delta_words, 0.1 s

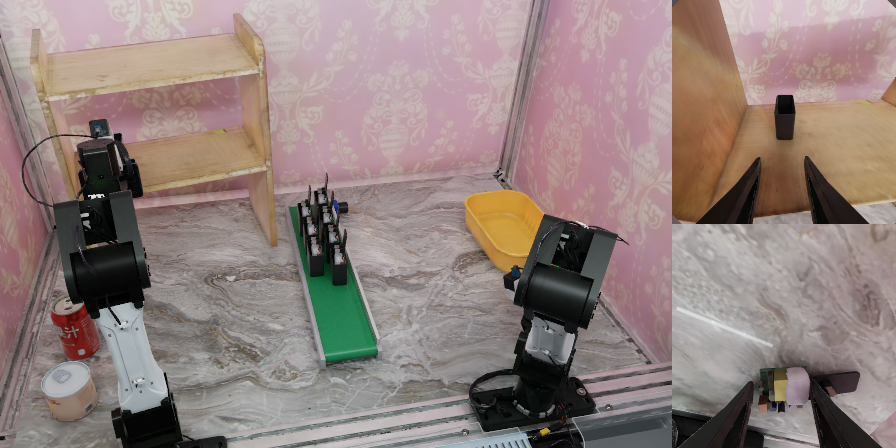R 391 834 800, -4 99 13, 81 -5 59, 60. L -426 598 1017, -27 21 94, 96 0 28, 46. Camera 852, 0 58 81, 100 0 0

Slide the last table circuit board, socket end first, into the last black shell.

R right 0 tipaway 0 open 1 L up 8 away 10 tipaway 1 cw 1 open 1
